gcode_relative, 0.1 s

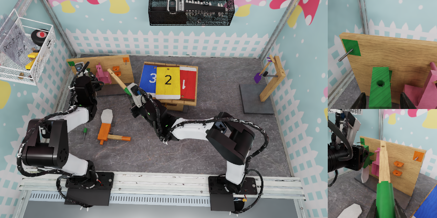R 316 139 220, 72 69 -8, 69 -72 4, 18. L 432 360 184, 90 35 -25, 36 -93 0, 41. Camera -139 -19 922, 48 2 -87, 4 -100 0

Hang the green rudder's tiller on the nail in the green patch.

T1 G91 G1 X8.1 Y9.4 Z-0.2 A0.0 B-3.5 C-0.3 S0.0
T2 G91 G1 X-6.9 Y-2.1 Z12.0 A-1.9 B1.5 C-0.6 S42.3
